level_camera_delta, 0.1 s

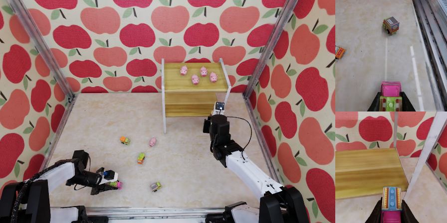R 213 671 510, 12 36 93, 99 -1 -13, 27. L -233 840 259, 77 63 0, 0 0 -100, 28. Camera 890, 0 78 63, 100 0 0

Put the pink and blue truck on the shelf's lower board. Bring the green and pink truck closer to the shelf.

R500509533500500500496 L504518497499499497495
